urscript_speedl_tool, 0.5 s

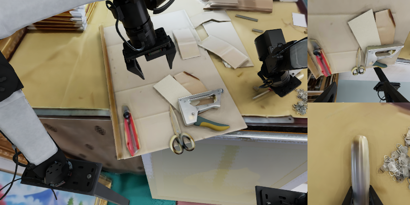R 384 548 392, 55 78 29, 44 2 -90, 23. L -22 389 341, 22 97 -8, 95 -19 24, 74. Camera 562, -6 85 53, 100 7 0

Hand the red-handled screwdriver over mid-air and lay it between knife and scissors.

speedl(in_tool([0.065, -0.012, -0.093, 0.05, 0.00, -0.09]), a=5) # right
rq_move(255) # right
speedl(in_tool([0.002, 0.000, 0.002, 0.00, 0.00, 0.00]), a=5) # left
rq_move(56) # left
